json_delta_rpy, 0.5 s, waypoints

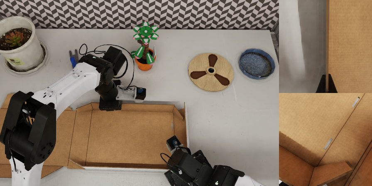R 163 -132 38, 41 18 -90, 53 -85 7, 80. L 369 76 35, -4 -21 -98, -100 2 3, 3. Camera -1 -5 851, 46 1 -89, 1 -100 0

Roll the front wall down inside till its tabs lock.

{"right": {"position": {"x": 3.5, "y": 19.7, "z": 16.3}, "rotation": {"roll": -17.7, "pitch": 1.1, "yaw": 17.1}, "grip": 0.72}, "left": {"position": {"x": 0.2, "y": 2.9, "z": -29.8}, "rotation": {"roll": 1.9, "pitch": 0.5, "yaw": -0.4}, "grip": 0.00}}
